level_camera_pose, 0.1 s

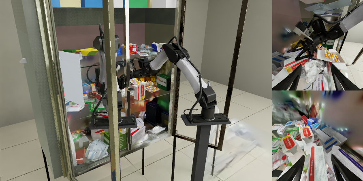R -101 438 1342, -96 29 2, 2 1 100, 65. L -82 401 1206, 62 6 78, 78 -1 -62, 70. Camera 525, 0 36 93, 100 0 0
R475609586404529502502501600065 L479600551562506578578499438070

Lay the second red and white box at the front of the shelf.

R474617585406533501502502600066
